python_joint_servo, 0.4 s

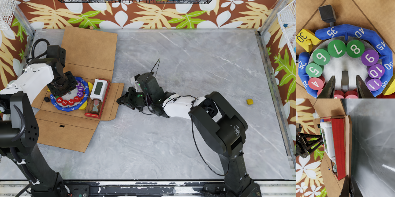R joints 40 125 71 17 -32 67, 353 110 38, 17 84 -52, -10 -51 -86, 2. L joints 2 114 80 -47 -5 -33, 404 331 38, 16 10 -98, 57 -82 1, 30. Camera -4 -2 854, 41 -1 -91, -1 -100 0
right.servo_j([0.698, 2.185, 1.243, 0.294, -0.557, 1.166])
right.gripper.move(0.002)
left.servo_j([0.032, 1.988, 1.398, -0.813, -0.095, -0.575])
left.gripper.move(0.030)

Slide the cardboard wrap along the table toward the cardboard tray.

right.gripper.move(0.000)
left.servo_j([0.029, 1.949, 1.481, -0.940, -0.095, -0.578])
